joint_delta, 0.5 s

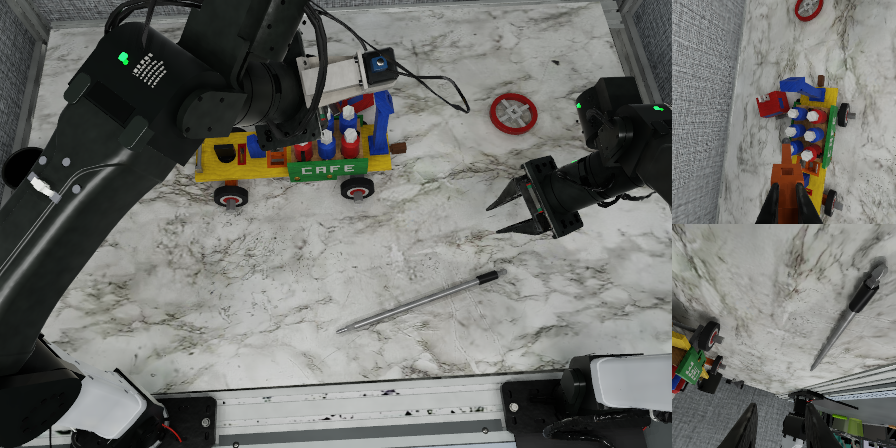R joints -1 84 61 -67 -37 66, 243 -207 133, 0 59 -81, -92 -32 -24, 32. L joints -41 94 109 -65 -3 47, 321 38 328, 53 -39 -76, -85 -16 -51, 11. Camera -24 27 790, 38 -1 -93, -5 -100 -1

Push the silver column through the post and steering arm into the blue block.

R530481375567638597501 L684574587323746687489
